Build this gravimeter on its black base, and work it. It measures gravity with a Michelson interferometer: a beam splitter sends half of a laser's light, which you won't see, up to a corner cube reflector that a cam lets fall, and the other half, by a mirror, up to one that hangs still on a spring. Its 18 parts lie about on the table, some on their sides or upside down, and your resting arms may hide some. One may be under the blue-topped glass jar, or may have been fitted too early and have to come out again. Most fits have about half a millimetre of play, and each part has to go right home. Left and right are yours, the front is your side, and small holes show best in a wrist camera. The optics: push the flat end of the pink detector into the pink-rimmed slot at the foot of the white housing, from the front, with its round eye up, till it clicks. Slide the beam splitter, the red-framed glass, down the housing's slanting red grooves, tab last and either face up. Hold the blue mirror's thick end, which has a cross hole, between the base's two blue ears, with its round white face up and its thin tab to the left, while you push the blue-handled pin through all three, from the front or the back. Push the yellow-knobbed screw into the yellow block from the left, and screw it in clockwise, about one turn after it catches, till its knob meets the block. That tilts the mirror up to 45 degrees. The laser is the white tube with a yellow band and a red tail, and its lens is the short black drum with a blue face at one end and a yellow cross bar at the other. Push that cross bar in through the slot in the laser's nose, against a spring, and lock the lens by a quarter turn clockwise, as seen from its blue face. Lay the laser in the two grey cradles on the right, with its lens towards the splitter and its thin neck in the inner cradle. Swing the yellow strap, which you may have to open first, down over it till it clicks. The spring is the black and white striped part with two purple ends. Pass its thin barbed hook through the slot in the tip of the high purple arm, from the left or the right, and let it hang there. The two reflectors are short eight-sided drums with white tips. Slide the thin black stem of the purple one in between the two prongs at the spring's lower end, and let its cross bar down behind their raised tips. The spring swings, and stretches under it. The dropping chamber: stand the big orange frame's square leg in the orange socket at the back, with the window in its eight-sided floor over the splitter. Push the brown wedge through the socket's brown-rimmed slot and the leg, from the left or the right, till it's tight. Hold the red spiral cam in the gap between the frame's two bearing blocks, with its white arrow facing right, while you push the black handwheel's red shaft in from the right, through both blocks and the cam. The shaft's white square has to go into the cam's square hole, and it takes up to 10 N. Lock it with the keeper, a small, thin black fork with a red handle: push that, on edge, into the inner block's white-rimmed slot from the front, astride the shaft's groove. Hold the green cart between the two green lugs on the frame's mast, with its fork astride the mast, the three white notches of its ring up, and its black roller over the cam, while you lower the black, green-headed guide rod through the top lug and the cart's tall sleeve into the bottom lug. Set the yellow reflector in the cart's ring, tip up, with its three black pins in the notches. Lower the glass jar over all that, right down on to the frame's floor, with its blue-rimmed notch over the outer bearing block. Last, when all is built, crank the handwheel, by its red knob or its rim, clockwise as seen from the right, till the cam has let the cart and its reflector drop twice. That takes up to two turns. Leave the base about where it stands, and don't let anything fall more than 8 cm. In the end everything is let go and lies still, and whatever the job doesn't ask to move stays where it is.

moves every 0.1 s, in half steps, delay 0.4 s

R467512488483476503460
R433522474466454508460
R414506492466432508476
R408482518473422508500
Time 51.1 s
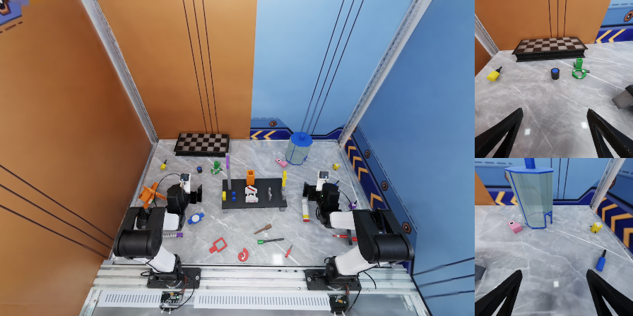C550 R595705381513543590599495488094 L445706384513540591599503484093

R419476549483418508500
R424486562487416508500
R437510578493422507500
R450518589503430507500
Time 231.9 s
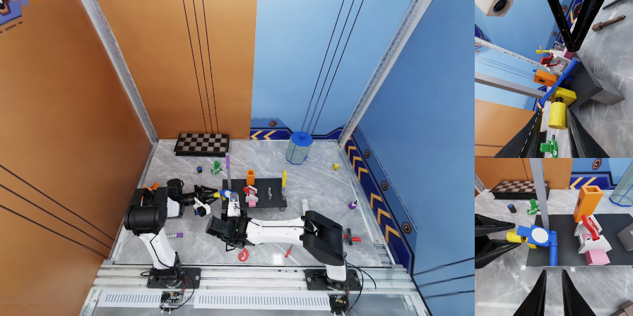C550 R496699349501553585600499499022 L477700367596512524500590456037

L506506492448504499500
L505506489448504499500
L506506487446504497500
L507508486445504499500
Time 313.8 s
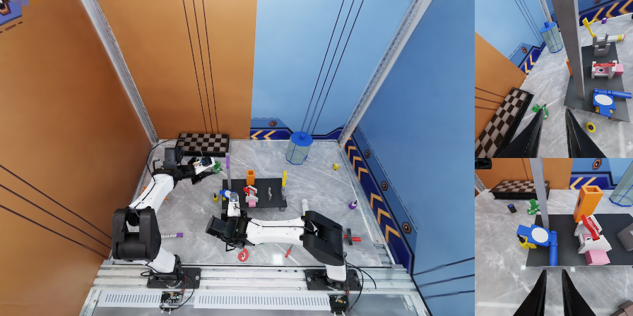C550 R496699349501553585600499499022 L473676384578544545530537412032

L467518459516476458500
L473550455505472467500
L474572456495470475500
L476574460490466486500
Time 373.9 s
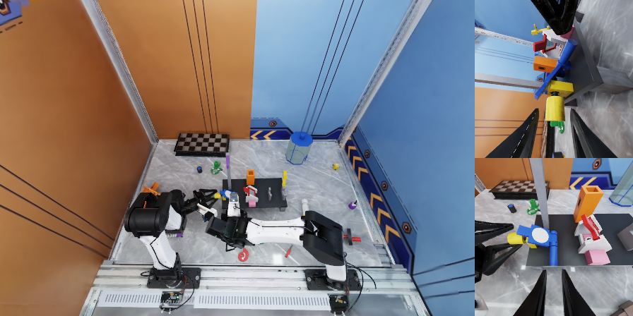C550 R496699349501553585600499499022 L476704367585517551499595470046

L506516448412510491500
L506506451413510490500
L507498454417510487500
L507490457418510486500
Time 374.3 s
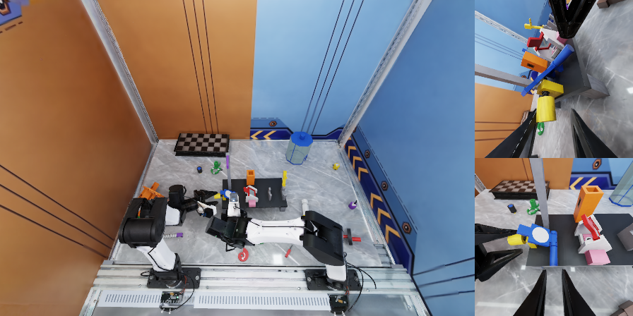C550 R496699349501553585600499499022 L476706366586529541499582443046

L507486457419510484500
L508488460417508483500
L509494458413508482500
L508492460413506482500
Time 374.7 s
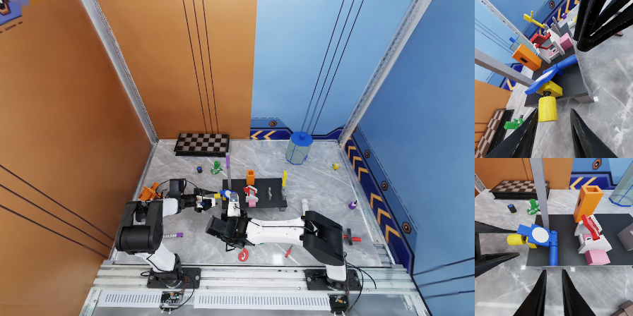C550 R496699349501553585600499499022 L476705364587540528500558419046

L509488462414504481500
L509484465415502479500
L510482468414500478500
L509480472412500480500
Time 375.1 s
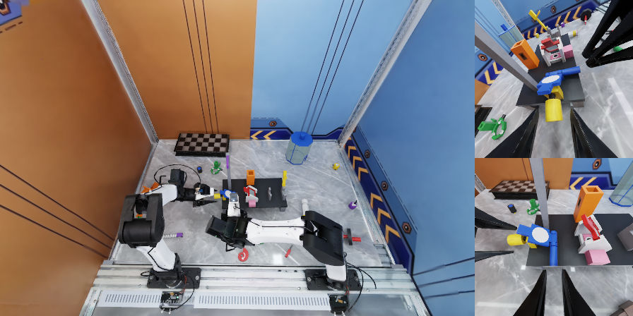C550 R496699349501553585600499499022 L476702364589544513500529404046

L507478478412498480500
L508478481415496479500
L507484486421494481500
L506488492427492482500
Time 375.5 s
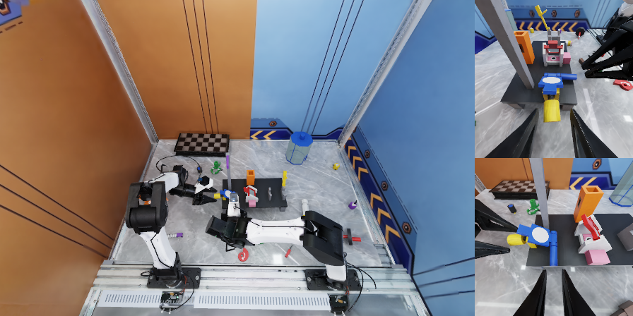C550 R496699349501553585600499499022 L476701364591542498500494400046

L506496499441492484500
L506500502451494486500
L506500499463494487500
L506500499471494490500
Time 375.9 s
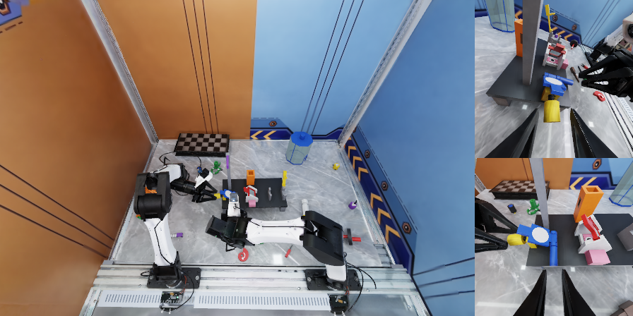C550 R496699349501553585600499499022 L476700364592535486500462407046

L505496496478494490500
L505492496481496489500
L505492496481496489500
L506494494482496490500
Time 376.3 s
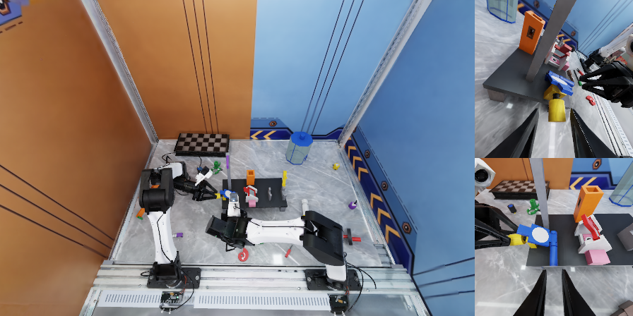C550 R496699349501553585600499499022 L476702366593531482501447415046

L506494494482494490500
L506494494484494492500
L504496493486496493500
L503496492489498495500
